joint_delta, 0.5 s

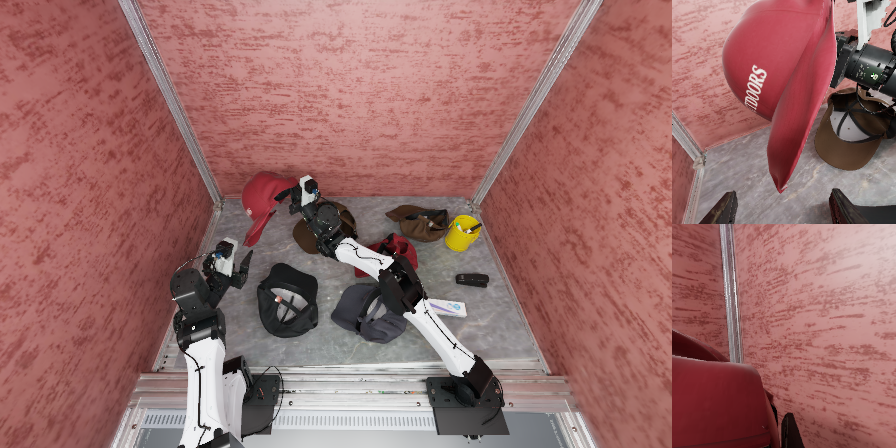R joints 44 156 135 45 6 2, 531 199 302, 72 56 40, 63 -77 -6, 3. L joints 24 40 25 6 37 18, 293 318 266, 96 -24 -13, -27 -94 -23, 54. Camera -117 60 890, 63 -1 -77, 1 -100 1

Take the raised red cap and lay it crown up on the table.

R499496511482517517497 L402653525655368474499
